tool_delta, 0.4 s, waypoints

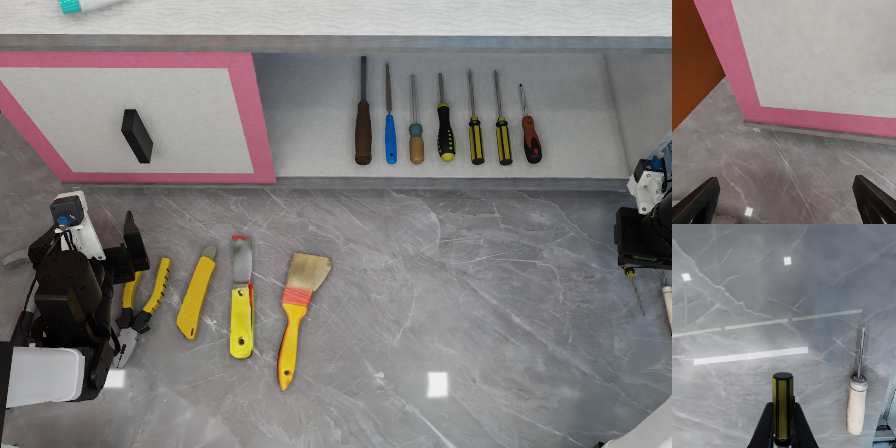R 408 815 318, -1 100 0, 99 1 -14, 14. L -347 795 364, -21 34 92, 98 7 20, 96. Camera 879, -1 91 42, 100 1 0

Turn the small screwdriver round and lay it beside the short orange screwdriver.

R501501499500501512486 L500500500
